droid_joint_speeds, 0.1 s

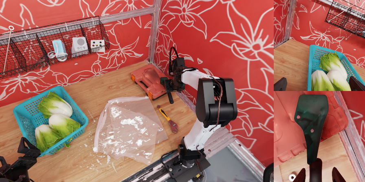R joints -24 92 61 -34 0 -2, 339 -456 99, 41 -17 -89, -38 -92 0, 41. L joints -15 37 10 25 -24 -21, 284 293 214, 99 15 -3, 15 -92 36, 94. Camera -88 2 742, 59 -32 -75, -47 -88 1

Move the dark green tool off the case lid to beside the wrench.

[0.00, 0.06, -0.01, 0.07, 0.00, 0.01, 0.56, 0.00, 0.00, 0.00, 0.00, 0.00, 0.00, 0.00]
